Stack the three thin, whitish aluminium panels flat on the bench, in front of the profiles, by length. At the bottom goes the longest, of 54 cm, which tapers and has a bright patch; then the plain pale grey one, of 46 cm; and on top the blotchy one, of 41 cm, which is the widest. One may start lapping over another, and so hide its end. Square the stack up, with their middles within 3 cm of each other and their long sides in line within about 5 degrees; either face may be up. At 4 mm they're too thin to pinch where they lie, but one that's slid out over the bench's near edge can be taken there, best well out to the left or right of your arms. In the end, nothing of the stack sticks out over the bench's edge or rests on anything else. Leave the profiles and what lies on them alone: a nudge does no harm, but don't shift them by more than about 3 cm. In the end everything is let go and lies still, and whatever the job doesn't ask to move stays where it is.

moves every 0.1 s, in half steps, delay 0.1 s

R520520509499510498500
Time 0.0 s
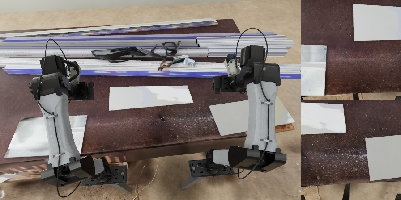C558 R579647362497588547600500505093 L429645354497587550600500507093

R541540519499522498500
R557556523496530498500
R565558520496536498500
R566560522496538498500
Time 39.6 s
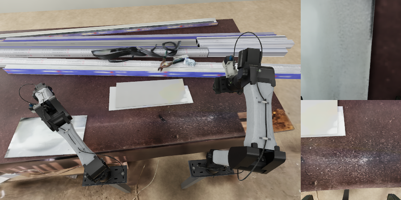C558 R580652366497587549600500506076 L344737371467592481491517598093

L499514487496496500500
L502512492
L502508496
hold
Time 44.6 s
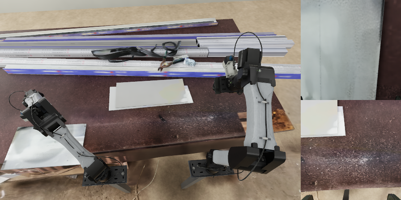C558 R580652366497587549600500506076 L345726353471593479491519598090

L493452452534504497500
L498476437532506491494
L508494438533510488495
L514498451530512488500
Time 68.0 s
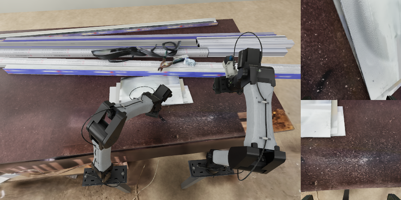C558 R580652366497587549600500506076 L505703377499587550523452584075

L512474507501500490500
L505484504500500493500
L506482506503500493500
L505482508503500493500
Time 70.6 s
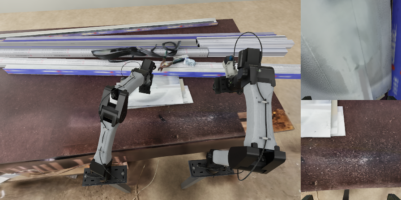C558 R580652366497587549600500506076 L494714418508590542520457588075

L485584540485512503500
L491592520487510501500
L498600504488508503500
L503594493489508502500
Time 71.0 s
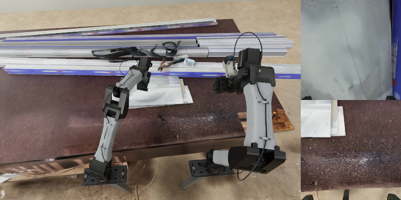C558 R580652366497587549600500506076 L491722425509591540522459589075

L502588492489506502500
L500578488491506504500
L497578485491504504500
L494572475491504504500
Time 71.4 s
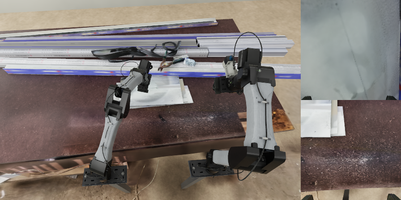C558 R580652366497587549600500506076 L492726427510591541522458588075

L488570463486504504500
L485566450484504505500
L485548455489504505500
L487530458492504503500
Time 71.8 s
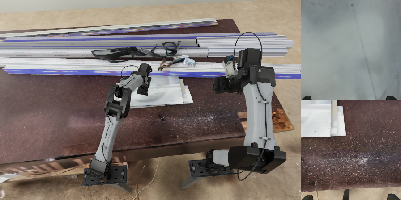C558 R580652366497587549600500506076 L491734423509592537523462590075

L490510466
L491510470
L491510470
L491510470
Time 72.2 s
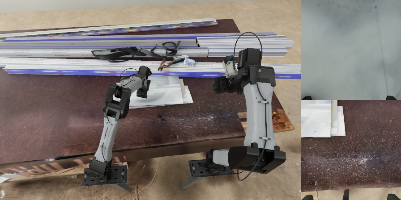C558 R580652366497587549600500506076 L490734420509592537523462590075

L491510470
L492510477
L494510480
L495508484
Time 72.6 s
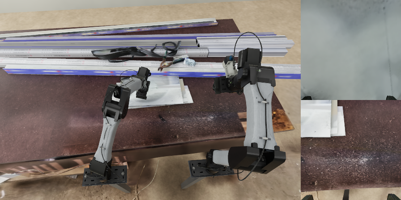C558 R580652366497587549600500506076 L489734418509593537523462590075

L495510484
L495510484
L495508484
L497508488
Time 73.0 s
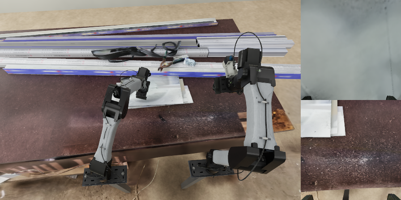C558 R580652366497587549600500506076 L489734417509593536523462590075

L497508492
L498508494
L498508494
L497508495
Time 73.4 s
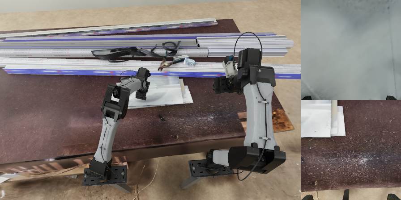C558 R580652366497587549600500506076 L489734417509593536524463590075

L498508497
L498508497
L498506497
L498506497
L501506497
L501506497
L501506497
L501506497
L499506498
L501506497
L501512497
L499516498
L499522498
L501526497
L495526489
L493528478
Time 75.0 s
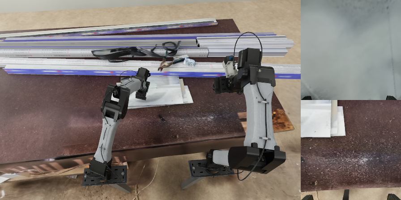C558 R580652366497587549600500506076 L489734417510592537524461589075

L489528469
L486528464492500503500
L487530461491500504500
L486530464492500503500
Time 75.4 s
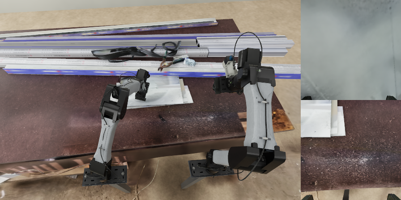C558 R580652366497587549600500506076 L488734415511592539524460588075

L487530465492500503500
L487530465491500504500
L487530465491500504500
L487530465492500503500
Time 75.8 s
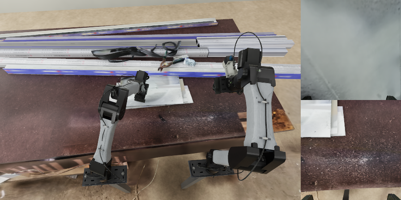C558 R580652366497587549600500506076 L487734412511591539524460588075

L489530472492500503500
L489530476491500504500
L491530479491500504500
L491530479491500504500
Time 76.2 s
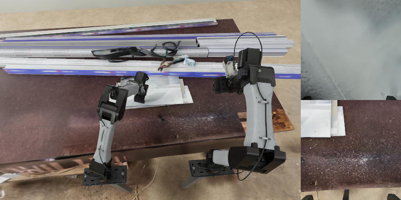C558 R580652366497587549600500506076 L487734411511591539524459588075

L491530479491500504500
L491530479491500504500
L493528481492500503500
L494528483492500503500
L492528484492500503500
L492528484492500503500
L492528484492500503500
L492528484492500503500
L492528484492500503500
L492528484492500503500
L492528484492500503500
L492528484492500503500
L495500489492500503500
L497472495492500503500
L498450511497506507500
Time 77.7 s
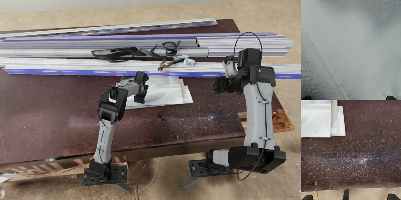C558 R580652366497587549600500506076 L486734408509593535525464590075

L505426542510514508500
L510424575524526511490
L510434589531534515490
L503460582531540523488
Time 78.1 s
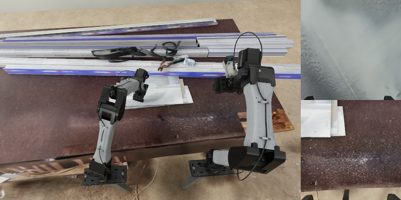C558 R580652366497587549600500506076 L486728412508593535535464587066

L497478573527542528493
L498480575528542529490
L499472579532544527493
L500466581532544527490
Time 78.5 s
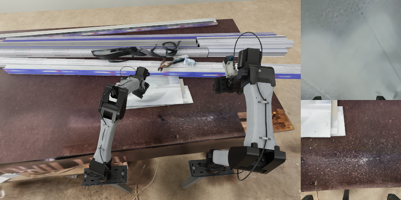C558 R580652366497587549600500506076 L486730418505591541557463574053

L498466578532544527493
L499468579533544529491
L499468577531544530494
L498470575531544530491
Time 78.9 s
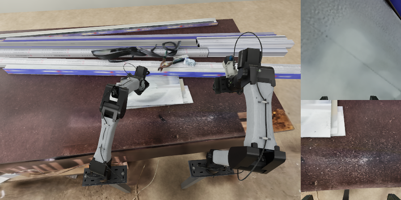C558 R580652366497587549600500506076 L485731425505587549575465555041

L501468575530544528493
L500466574530542528490
L501464575530542528493
L501464575531544530491
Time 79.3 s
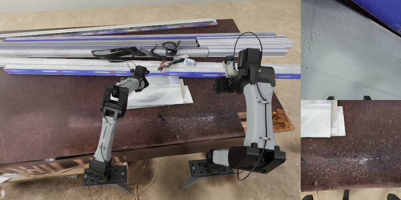C558 R580652366497587549600500506076 L485732432506583556589471534028

L502464577533544529493
L503466574532544527490
L504466573529546527493
L507464574529546527491
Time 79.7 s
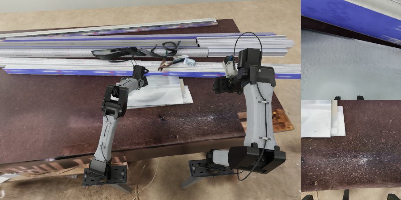C558 R580652366497587549600500506076 L483733439507578563598482512015

L510462575531546525494
L512466578531548525494
L514472581531548525500
L516486573526536519495
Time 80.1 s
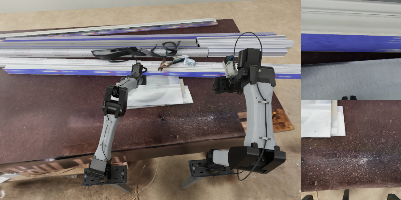C558 R580652366497587549600500506076 L483734447512573567599494489001

L516492559521524510500
L519492547517516504500
L517478541514510500500
L514488534512508500500
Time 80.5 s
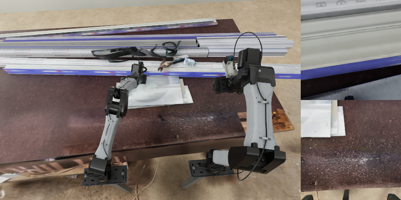C558 R580652366497587549600500506076 L484737453515570570598500480000

L511490528509504499500
L510496527508504497500
L509498521506502498500
L507504519506502498500
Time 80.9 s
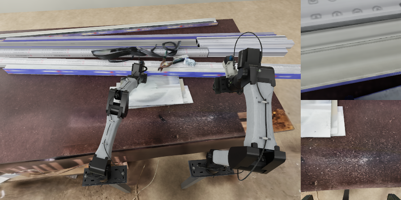C558 R580652366497587549600500506076 L485737456515568571598501478000

L506508517
L507512515
L506510510
L505510508
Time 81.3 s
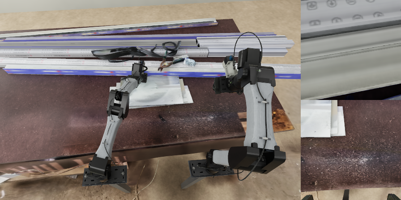C558 R580652366497587549600500506076 L485738458516567573598501479000

L506508506
L505508504
L505508504
L505508504
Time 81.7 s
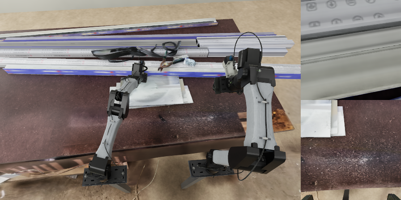C558 R580652366497587549600500506076 L485738458516567573598501479000

L504508502
L504506500
L504506500
L504506500
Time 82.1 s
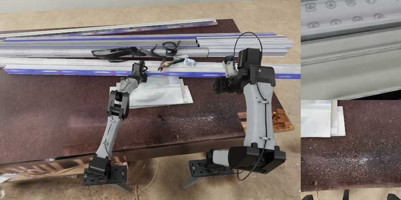C558 R580652366497587549600500506076 L485738458516567573598501478000

L503504501
hold
hold
hold
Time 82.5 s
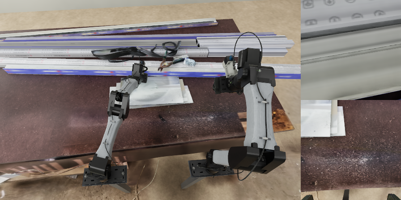C558 R580652366497587549600500506076 L485739458516567573598501478000

hold
L503500493
L504500488
L503502482
L500498474
L499500469494500502500
